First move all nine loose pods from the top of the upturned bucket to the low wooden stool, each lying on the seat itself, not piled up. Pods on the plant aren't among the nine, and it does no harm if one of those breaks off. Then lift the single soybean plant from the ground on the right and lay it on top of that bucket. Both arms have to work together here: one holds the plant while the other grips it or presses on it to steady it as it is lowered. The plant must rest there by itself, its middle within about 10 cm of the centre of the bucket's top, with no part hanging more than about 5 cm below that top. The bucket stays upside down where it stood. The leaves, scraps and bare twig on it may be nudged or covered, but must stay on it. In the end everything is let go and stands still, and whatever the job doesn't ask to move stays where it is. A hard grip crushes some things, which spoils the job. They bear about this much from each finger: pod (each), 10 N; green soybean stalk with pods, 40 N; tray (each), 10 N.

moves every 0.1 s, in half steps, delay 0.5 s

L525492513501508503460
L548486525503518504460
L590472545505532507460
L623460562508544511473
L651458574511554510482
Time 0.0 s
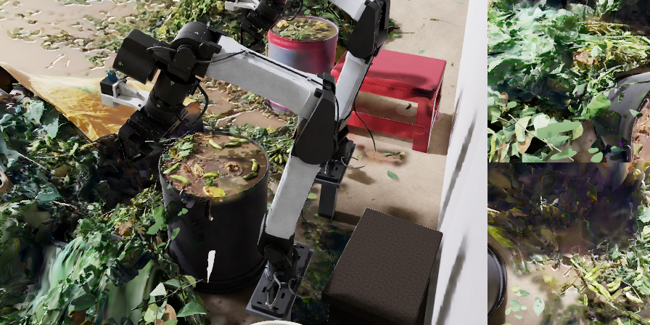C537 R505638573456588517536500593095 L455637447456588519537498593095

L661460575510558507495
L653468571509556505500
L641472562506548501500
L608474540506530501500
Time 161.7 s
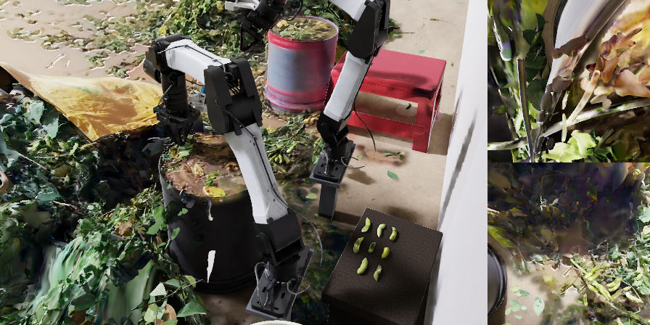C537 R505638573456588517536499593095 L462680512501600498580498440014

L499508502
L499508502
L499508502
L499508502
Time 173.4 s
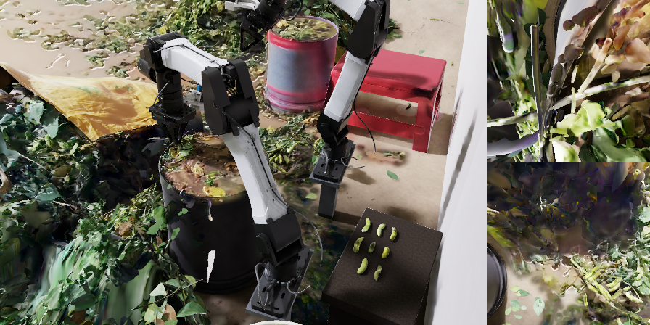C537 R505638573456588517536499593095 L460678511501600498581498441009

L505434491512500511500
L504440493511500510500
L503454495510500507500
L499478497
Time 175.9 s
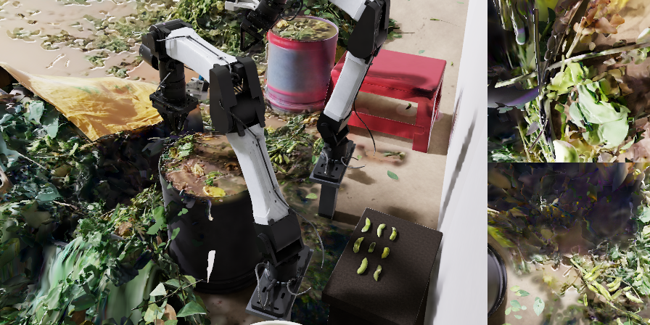C537 R505638573456588517536499593095 L461669509497600504581504441009

R563580556494580486495 L663454452511490508500
R555576554493586487500 L659476441508486506500
R555578551490588488500 L655492437504482505500
R550578547488590489500 L652506430504480505500
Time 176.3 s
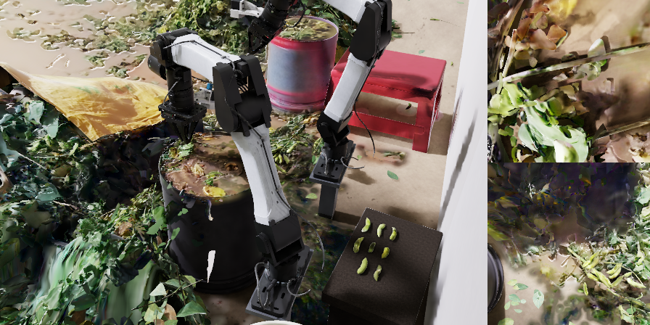C537 R511646576462591519546501589039 L471673505502600497581497441009

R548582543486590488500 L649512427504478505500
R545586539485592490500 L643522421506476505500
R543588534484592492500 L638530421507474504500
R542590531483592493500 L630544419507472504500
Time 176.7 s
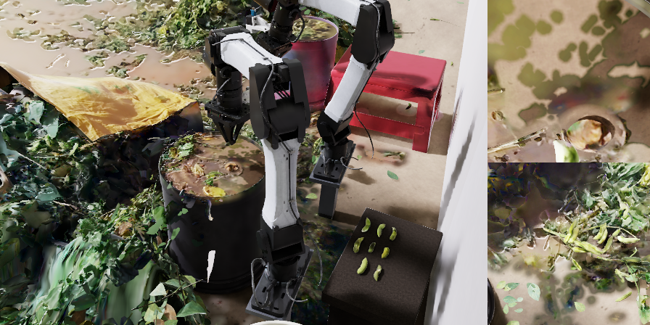C537 R521659582479595524575500566027 L499669496500600499580499439009

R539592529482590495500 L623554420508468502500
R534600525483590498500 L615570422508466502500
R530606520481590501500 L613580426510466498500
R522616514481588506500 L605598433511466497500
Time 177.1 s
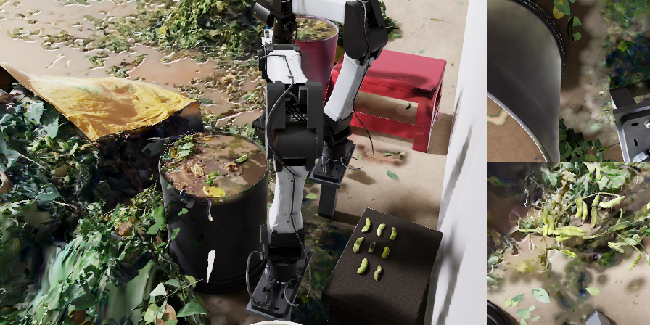C537 R527672588495598520596499528027 L525673482500600497580498440009

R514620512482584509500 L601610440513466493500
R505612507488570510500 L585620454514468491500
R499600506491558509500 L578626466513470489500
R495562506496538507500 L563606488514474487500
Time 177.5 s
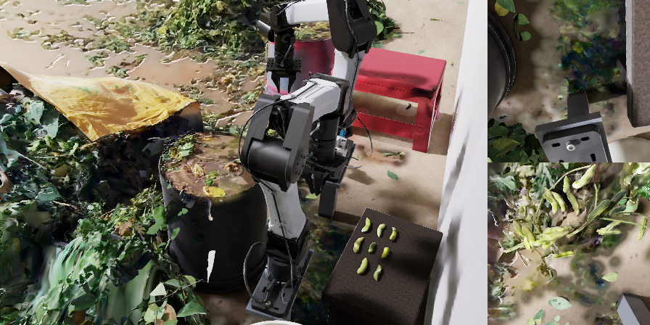C537 R534690592506600508598496479027 L548686464496600494581500441009

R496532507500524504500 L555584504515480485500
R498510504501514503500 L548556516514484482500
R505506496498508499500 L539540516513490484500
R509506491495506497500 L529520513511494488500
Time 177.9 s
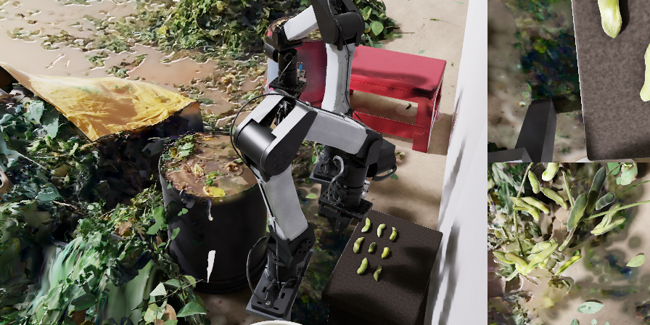C537 R536706593505600497586495449027 L557704452492600494584503445009

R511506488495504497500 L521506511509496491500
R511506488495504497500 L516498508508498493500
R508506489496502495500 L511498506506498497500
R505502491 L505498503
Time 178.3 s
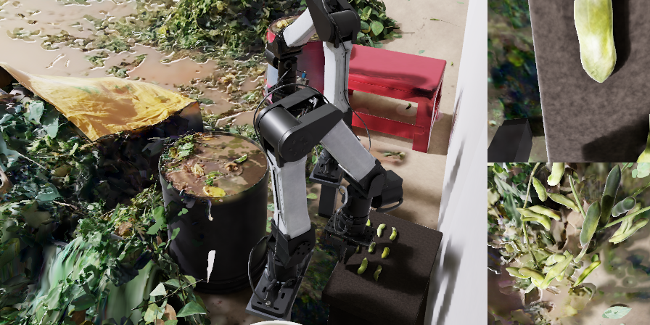C537 R535711595501600498580499440027 L561719450494600496588503453009

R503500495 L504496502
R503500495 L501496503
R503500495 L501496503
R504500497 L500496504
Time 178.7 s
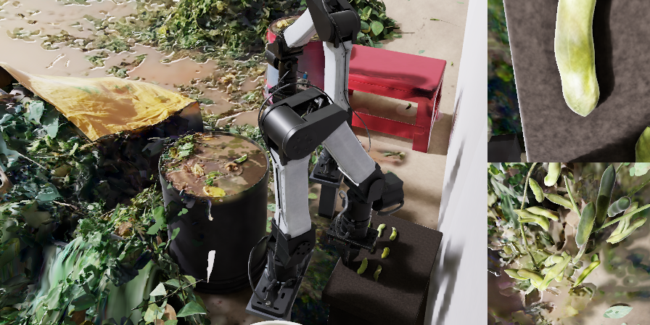C537 R535712595501600498578498438027 L564721451498600498589501454009

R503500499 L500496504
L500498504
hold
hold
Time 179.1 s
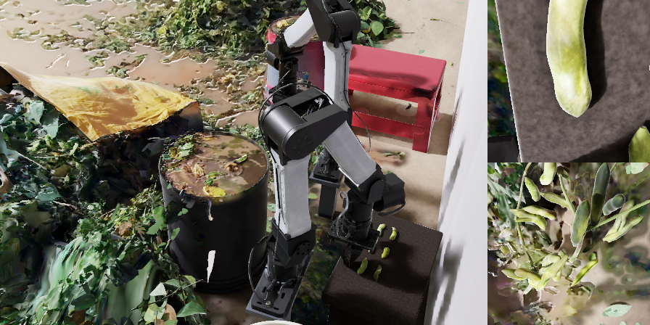C537 R536712594501600497578497437027 L564721450499600498589500455009

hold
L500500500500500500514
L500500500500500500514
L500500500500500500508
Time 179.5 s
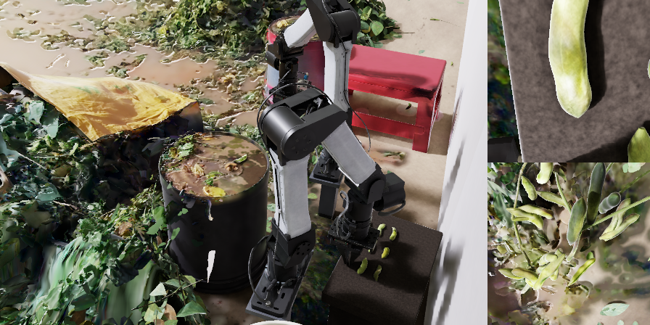C537 R536712594502600496578496437027 L565720451499600499589500455009

hold
hold
hold
L496468503
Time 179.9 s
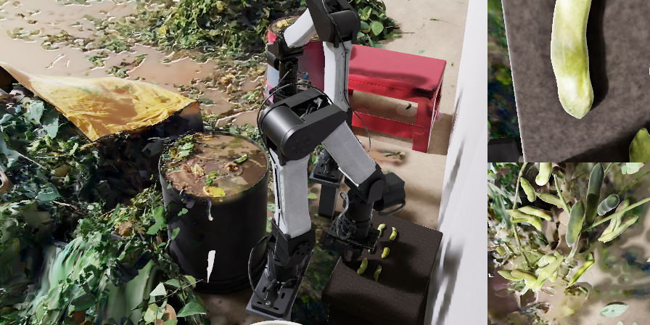C537 R536712594502600496578496437027 L565720451499600500589501455019

L495436506
L481388524500504500500
L467356541499506502500
L430350561496512507500
L400358563491520513500
L374378565489528517500
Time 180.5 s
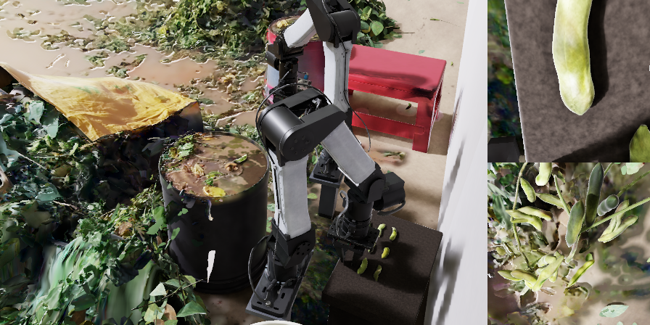C537 R536712594502600496578496437027 L564718451500600500589500455022

L366390566487538516500
L363406568487544511500
L363418573489548508500
L359438575488550505500
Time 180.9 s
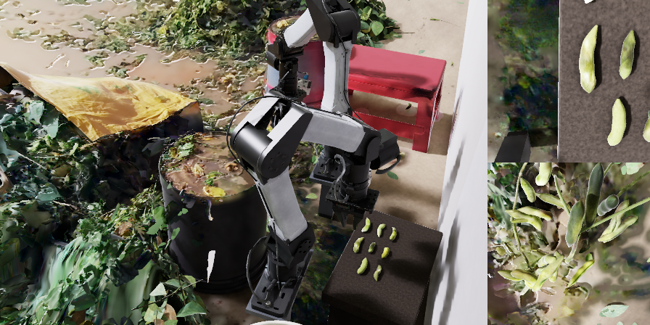C537 R536712594502600496578496437027 L562697462506600505590497457022

L358448577489552503500
L357462574491550500500
L359472575494546499500
L381484560495540497500
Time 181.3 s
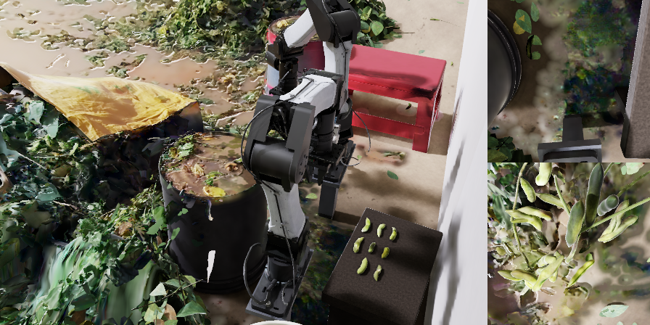C537 R536712594502600496578496437027 L541679477501600504589501454022

L403492547497534496500
L447498524497528496500
L477498510497520496500
L498498504498514495500
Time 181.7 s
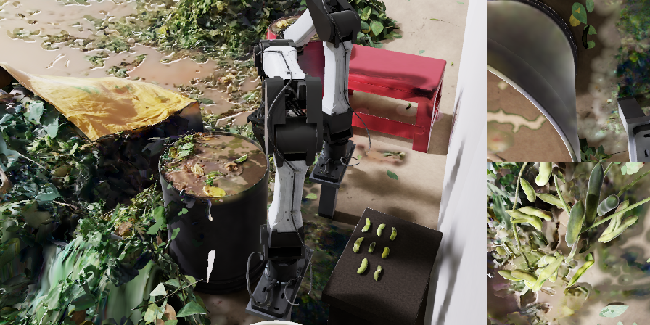C537 R536712594502600496578496437027 L513670493498600500582501442022

L501496503498508495500
L500498504498506495500
L500498504
L500500504
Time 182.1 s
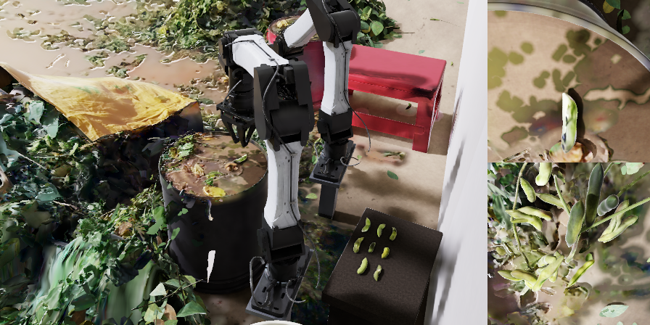C537 R536712594502600496578496437027 L501670498498600500576501435022

hold
hold
L504500502
hold
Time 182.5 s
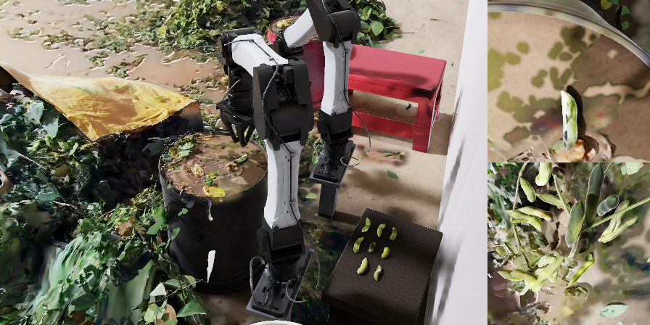C537 R536712594502600496578496437027 L501669498498600499573501431022

hold
hold
hold
L502518505504494502500
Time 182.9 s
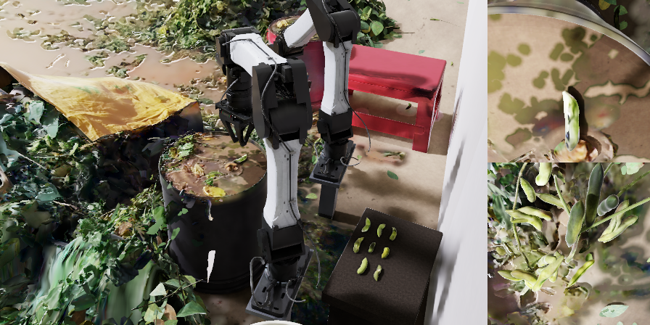C537 R536712594502600496578496437027 L501669498500600498572499430022

L503536508505490503500
L503550506505490503500
L504550505505492503500
L503538506507496504500
L503530508509496505500
L503524504507498504500
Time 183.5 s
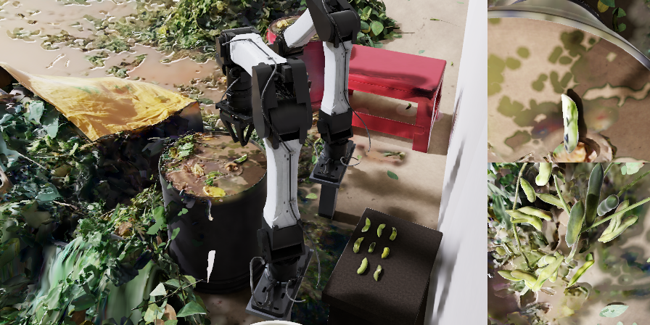C537 R536712594502600496578496437027 L501671499501600498573498431022

L504520500505498503500
L504510502505498503500
L504504502507498504500
L504500502507498504500
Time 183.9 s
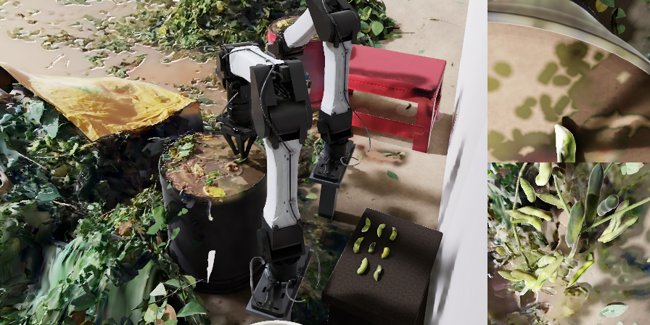C537 R536712594502600496578496437027 L501678498501600496574496433022

L504500502507498504500
L504500502505498503500
L504500502505498503500
hold
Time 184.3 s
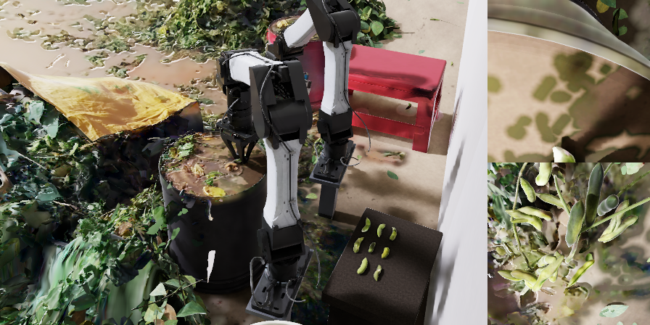C537 R536712594502600496578496437027 L501682497501600496574496433022

hold
hold
hold
L499500497500500500486
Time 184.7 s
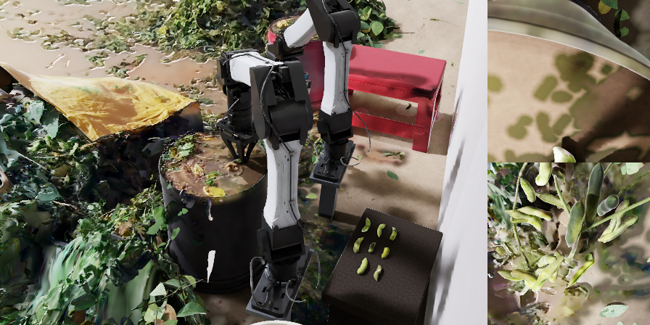C537 R536712594502600496578496437027 L501682498501600498575498434022

L499500497499502502486
L499500497500502500493
hold
hold
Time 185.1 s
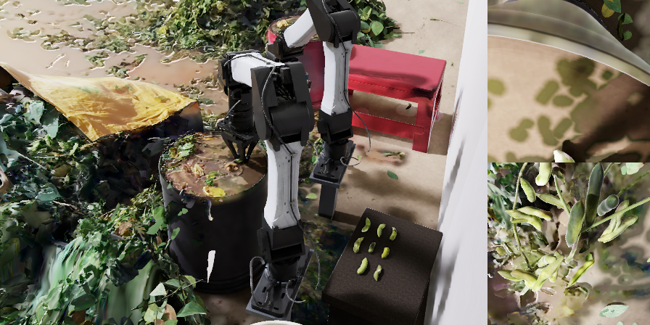C537 R536712594502600496578496437027 L502682498500600499575499434022

hold
hold
hold
L501486498
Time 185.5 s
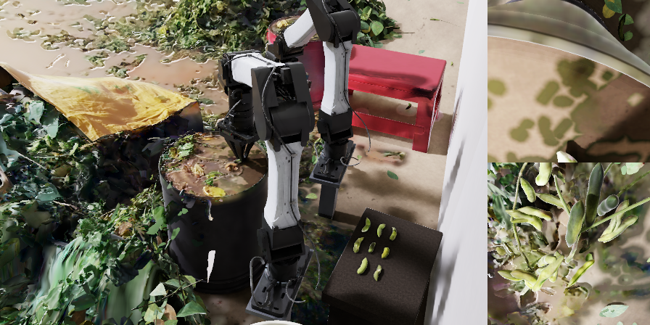C537 R536712594502600496578496437027 L502682498500600499575499434009

L501472498
L500448500
L499426502
L499428502
L501444494
L504470488492500498500
L503486490492500498500
L501496494494500499500
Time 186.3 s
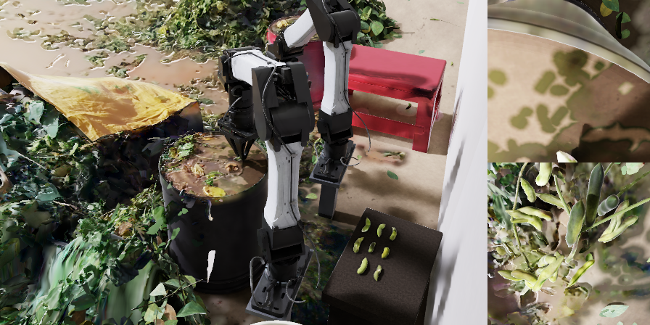C537 R536712594502600496578496437027 L502678498500600500575500434009

hold
hold
hold
L498498504
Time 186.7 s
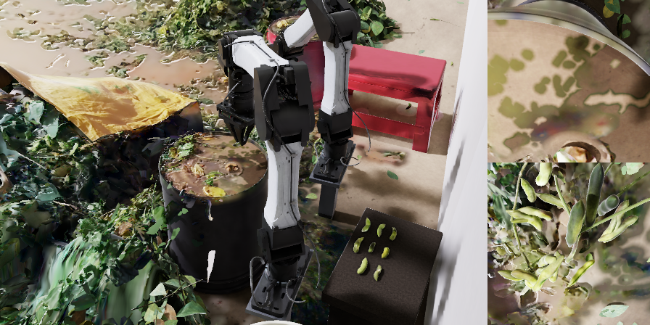C537 R536712594502600496578496437027 L502670498500600501575501434009

hold
hold
hold
hold
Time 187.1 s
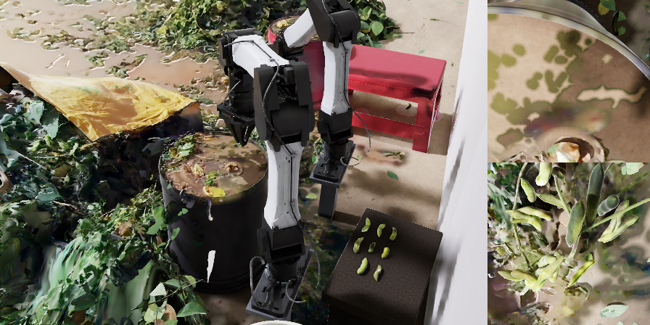C537 R536712594502600496578496437027 L502669497500600500575500434009

hold
hold
L527500487
L553500471500496500500
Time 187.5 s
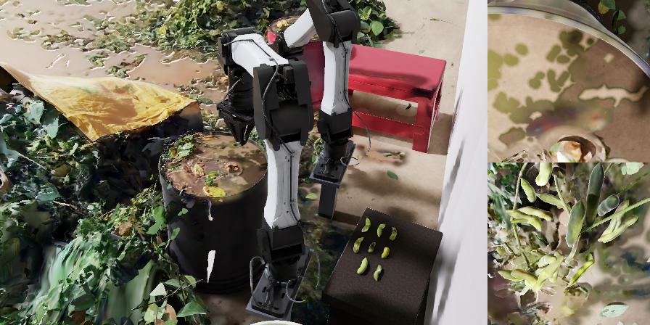C537 R536712594502600496578496437027 L502669498500600499575499434009

L598506443500492500500
L626508419503486499500
L640520404504480500500
L641532402504472500500
L636552404503466499500
L630566410503460499500
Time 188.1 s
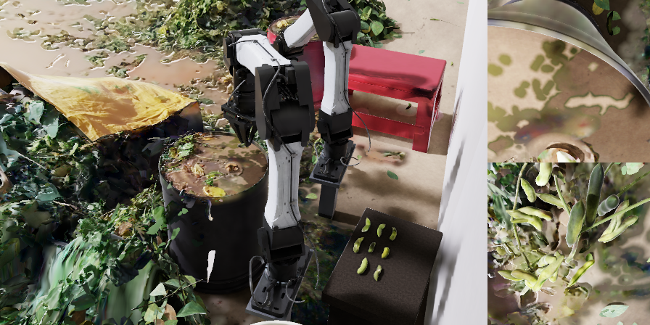C537 R536712594502600496578496437027 L507670496500600498574498433009

L621584414505456498500
L619596420508454497500
L609614429509454496500
L605626437511454492500
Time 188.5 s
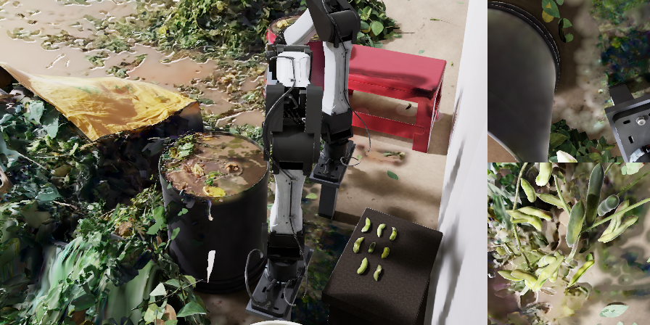C537 R536712594502600496578496437027 L530673480499600497573499432009

L589638454512456490500
L580644467511460488500
L563622488510466485500
L551600502511474483500
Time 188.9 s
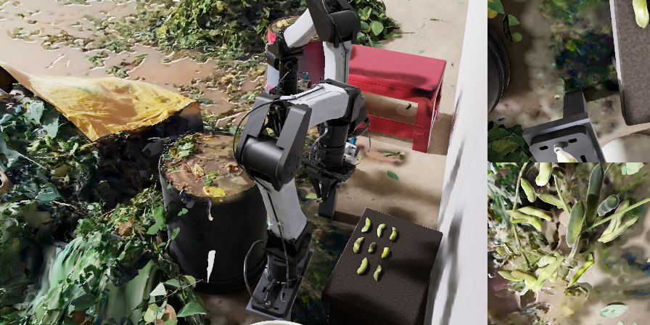C537 R536712594502600496578496437027 L552688461494600495578501437009

L544568511510482480500
L533552510508488484500
L523532508506492488500
L514520503505496491500
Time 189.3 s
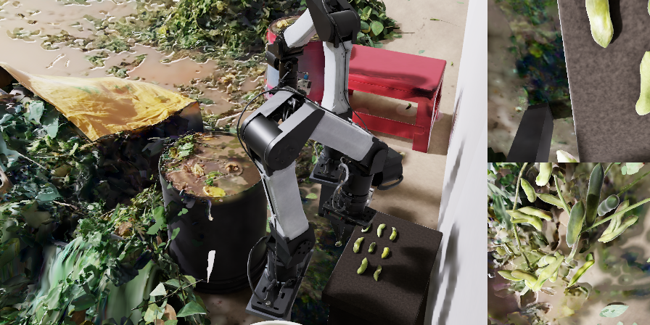C537 R536712594502600496578496437027 L560710451490599496585506447009

L507512499504498493500
L499510497
L494510495
L494508495
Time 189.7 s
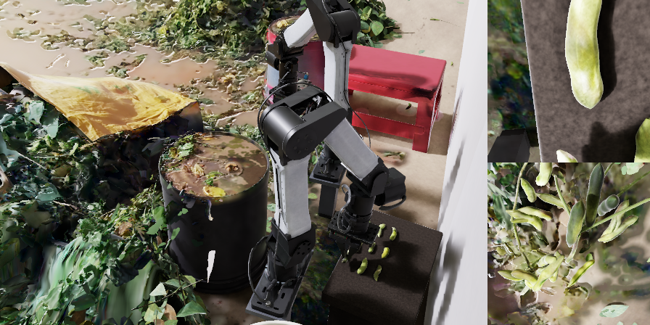C537 R536712594502600496578496437027 L564718452495600498588503453009

L496504495
hold
hold
hold
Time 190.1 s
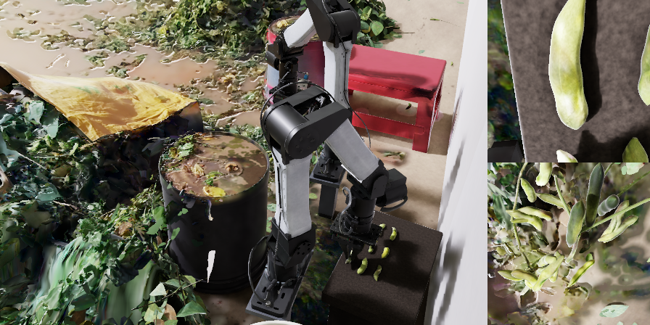C537 R536712594502600496578496437027 L566720453498600500589501454009

hold
hold
hold
hold
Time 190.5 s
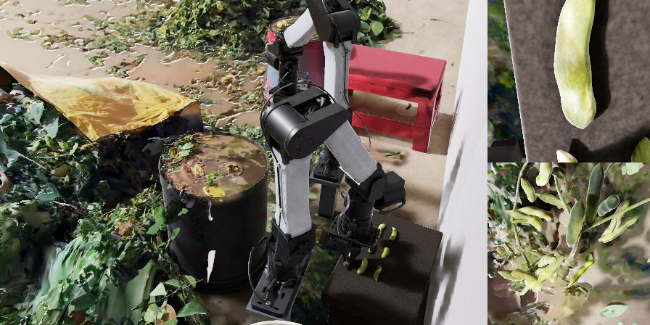C537 R536712594502600496578496437027 L565721452498600500589502454009

R508516511503498499500 L500500500499500502516
R515532519 L500500500499500502516
R512540520505498498500 L498472504499500502510
R511544513 L498446508
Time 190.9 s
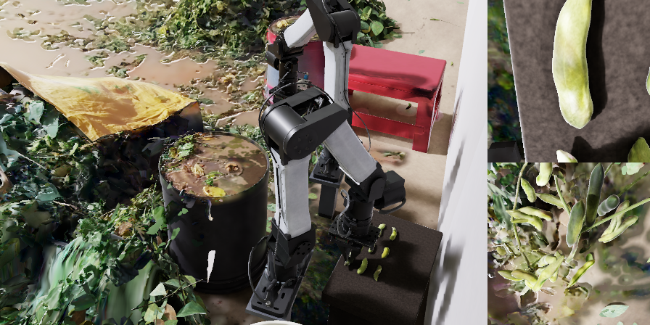C537 R536712594502600496578496437027 L565720452499600500589501454009

R509548505 L489402526504496502500
R509554500503496499500 L480372542506494505500
R512560495 L447360558513484514500
R513562493 L417362563517478524500
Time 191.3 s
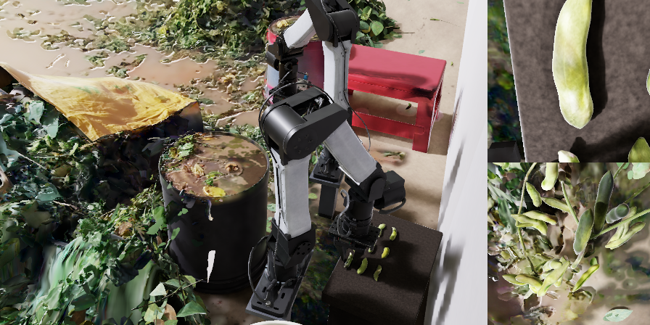C537 R536714597502600498578497437027 L565720452499600500589501454024

R510560494501498498500 L384372561523470534500
R509558496 L367378559527464539500
R510552494499498497500 L353384552532460542500
R512548490 L346388548534458543500
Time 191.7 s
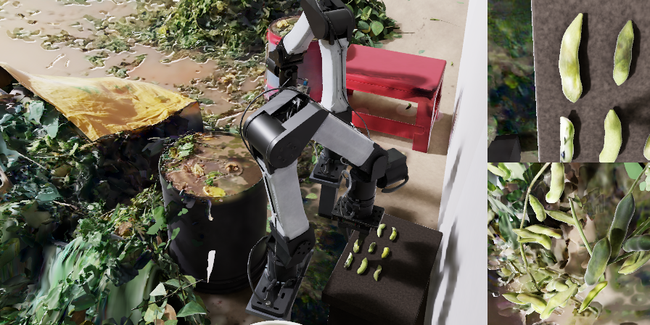C537 R536720597501600499578498437027 L567705457504600504591498458024

R514542487497498496500 L339390536537456542500
R516538483496498495500 L336392529540454541500
R515526485496498495500 L332392514540454541500
R513516489 L333392505538456540500
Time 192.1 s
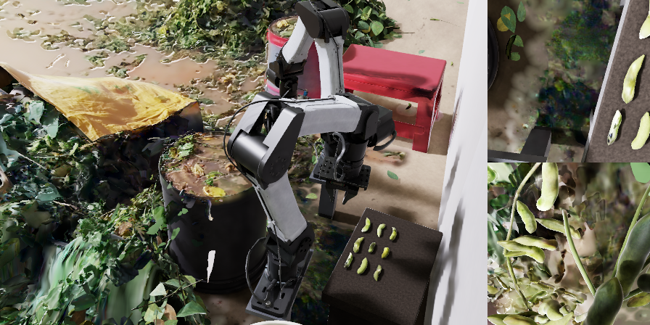C537 R537730596502600498578498438027 L552683470492598519597512479024

R513508489 L339396493532464537500
R514508487 L347400486527472534500
R514508487 L375416484519484528500
R514508487 L404428490512494524500
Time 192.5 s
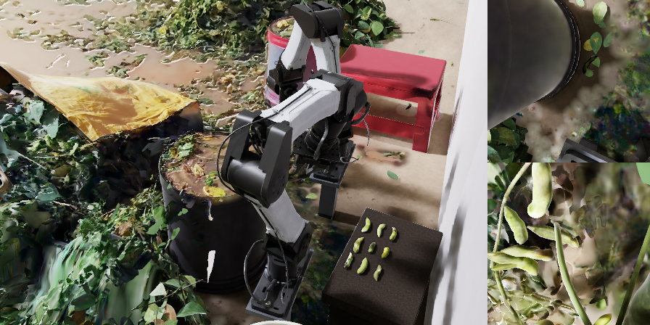C537 R537735596502600497578497438027 L533669475474591531596526504024

R514508487 L447450506507506517500
R510506489 L477466517503512511500
R505502494 L496476521505512507500
L499478520506508505500
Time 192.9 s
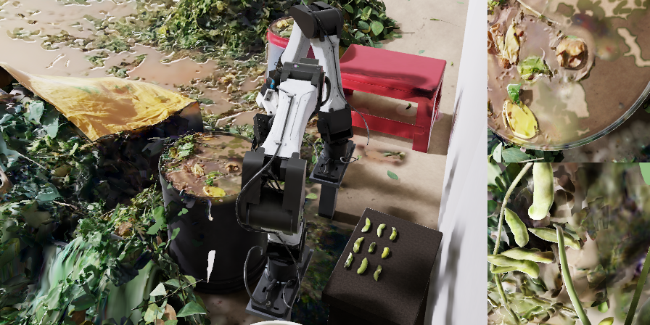C537 R537735596502600498578497438027 L505654470452580536586535537024

L498478517509504505500
L496478516509504505500
L497480514507502504500
L497488510
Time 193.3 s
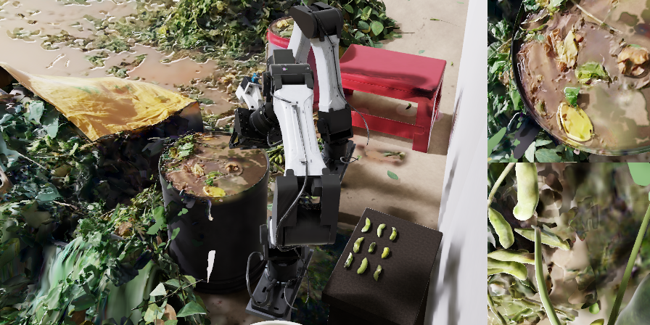C537 R539736594504600496579495439027 L499651469447577536584540537024

L497494505
hold
hold
hold
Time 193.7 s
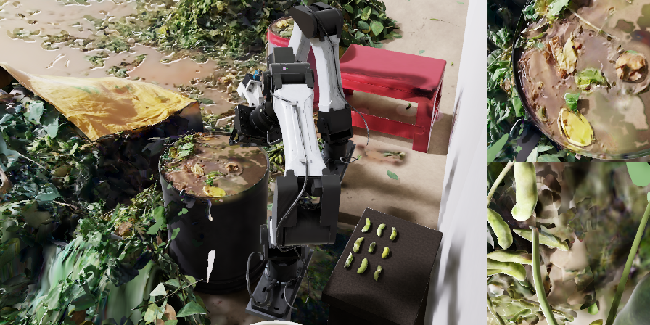C537 R539736594504600496579495439027 L499649470447576538584541536024

hold
hold
hold
R500500500500500500478
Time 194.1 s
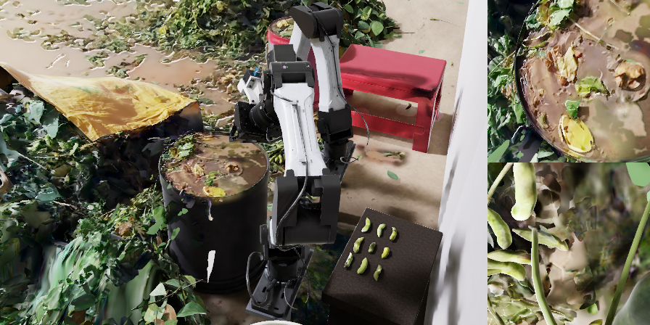C537 R539736594504600496579495439027 L499648471447575540584540536024

R499500502500500500478
R500500500500500500490
hold
hold
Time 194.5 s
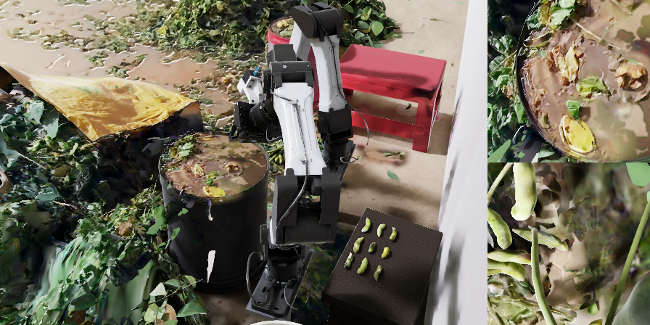C537 R539736594504600496579495439027 L498648471446575540584541536024

hold
R499500502500500500506
hold
R499492502
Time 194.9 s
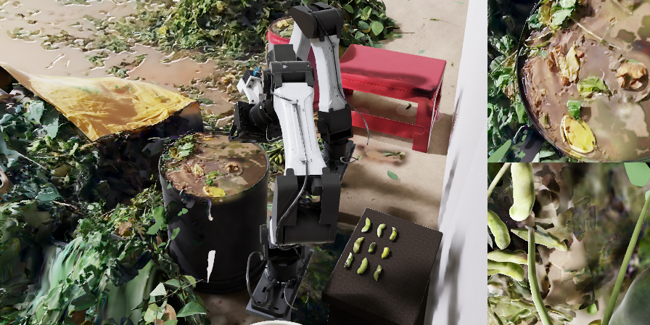C537 R539736594504600496579494439006 L498648471446575539584541536024

R499484502
R499462502
R499440502
R497412505
R495396509
R498394504
R501398494
R504432488
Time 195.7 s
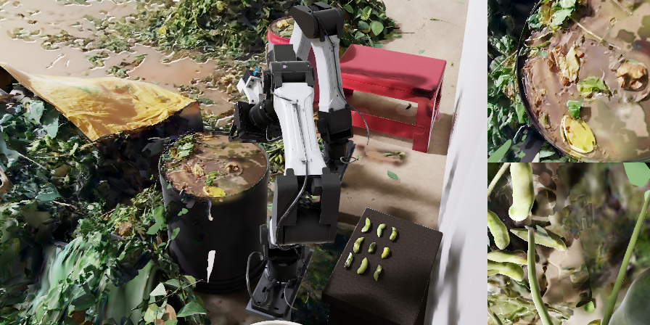C537 R540735594505600495579493439006 L498648471446575539584541536024

R505460487495500497500
R504480488
R501486494
R499486502
